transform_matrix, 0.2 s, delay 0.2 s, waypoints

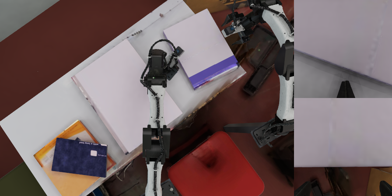R 465 -349 18, 7 56 -83, 100 -4 5, 93. L 479 -64 22, 19 -66 -73, -95 -30 2, 0. Camera 275 182 1283, 9 -5 -99, -49 -87 0
right matrix: 0.000 0.998 0.065 0.465 0.831 -0.036 0.556 -0.349 0.557 0.054 -0.829 0.018; gripper: 0.093
left matrix: 0.231 -0.954 0.193 0.479 -0.690 -0.300 -0.658 -0.064 0.686 0.018 -0.728 0.022; gripper: 0.000

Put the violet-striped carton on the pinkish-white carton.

right matrix: 0.011 0.997 0.076 0.465 0.842 -0.050 0.537 -0.352 0.539 0.058 -0.840 0.022; gripper: 0.094
left matrix: 0.228 -0.951 0.209 0.479 -0.699 -0.309 -0.644 -0.065 0.678 0.000 -0.735 0.018
